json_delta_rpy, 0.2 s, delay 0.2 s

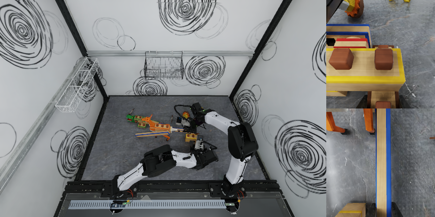R 355 -93 68, 8 46 -88, 99 -14 2, 16. L 268 -172 32, 87 -13 -47, -14 -99 2, 32. Camera -126 65 886, 64 -1 -77, 0 -100 1

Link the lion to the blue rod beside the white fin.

{"right": {"position": {"x": 0.1, "y": -0.3, "z": -0.1}, "grip": 0.01}, "left": {"position": {"x": 0.2, "y": -0.3, "z": -0.2}, "grip": 0.20}}
